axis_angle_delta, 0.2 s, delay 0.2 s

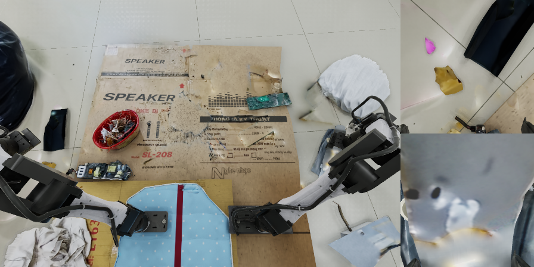R 271 -569 28, 3 -7 -100, -48 -87 5, 74. L 226 612 176, 29 29 -91, 71 -70 0, 92. Camera -1 -2 834, 40 1 -92, 0 -100 -1

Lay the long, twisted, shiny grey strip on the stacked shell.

right position: 0.1 0.0 0.0; rotation: 0.06 -0.87 0.48 0.3; gripper: 3.9
left position: 0.0 0.0 0.0; rotation: 0.67 0.09 -0.74 0.1; gripper: 9.1
